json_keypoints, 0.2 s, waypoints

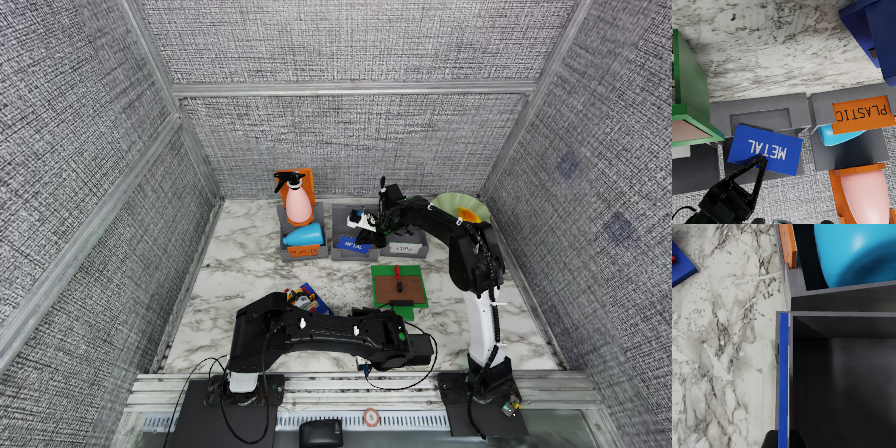R 419 -12 111, 2 72 -70, 100 -4 -1, 4. L 156 3 150, 77 18 -60, -9 98 18, 25. Camera -156 56 856, 66 1 -75, -1 -100 -2
{"right": {"points": [416.8, -97.6, 194.7, 407.2, -11.1, 111.2, 430.7, -12.0, 111.0]}, "left": {"points": [63.0, -18.7, 222.9, 153.9, 25.3, 154.3, 158.0, -18.5, 146.3]}}

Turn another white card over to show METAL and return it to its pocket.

{"right": {"points": [417.4, -108.1, 197.5, 410.8, -22.5, 113.1, 430.8, -23.3, 113.1]}, "left": {"points": [63.1, -18.8, 222.8, 154.0, 25.4, 154.3, 158.2, -18.6, 146.2]}}
